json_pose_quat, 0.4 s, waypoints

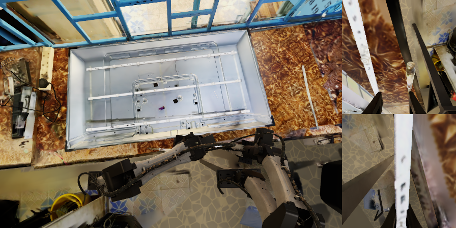R 126 -313 7, 4 20 -98, 97 -26 -1, 14. L 154 -14 70, 7 24 -97, -98 18 -3, 34. Camera 150 -4 866, 20 2 -98, -2 -100 -2
{"right": {"position": [0.126, -0.313, 0.007], "rotation": [0.067, -0.790, -0.605, -0.076], "gripper": 0.014}, "left": {"position": [0.154, -0.014, 0.070], "rotation": [0.107, -0.638, 0.760, 0.069], "gripper": 0.034}}

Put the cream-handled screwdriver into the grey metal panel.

{"right": {"rotation": [0.066, -0.790, -0.605, -0.076], "gripper": 0.000}, "left": {"position": [0.149, -0.015, 0.059], "rotation": [0.112, -0.650, 0.748, 0.071]}}
